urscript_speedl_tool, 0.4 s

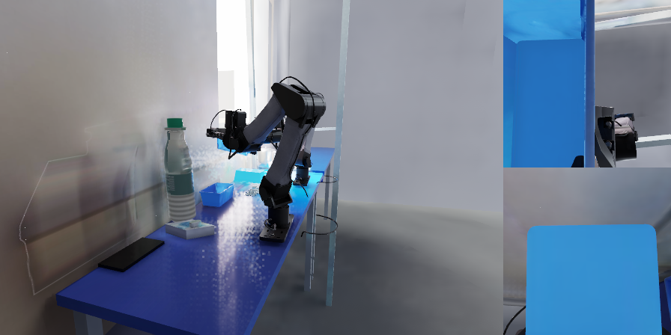R -53 114 1186, -91 6 -41, -1 99 15, 77. L -44 82 1139, 13 -6 99, 8 -99 -7, 3. Camera 350, 0 19 98, 100 0 0

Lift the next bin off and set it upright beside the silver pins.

speedl(in_tool([0.000, -0.005, 0.001, 0.03, -0.01, 0.01]), a=5) # right
rq_move(0) # right
speedl(in_tool([0.000, -0.001, 0.002, -0.01, -0.01, -0.01]), a=5) # left
rq_move(255) # left
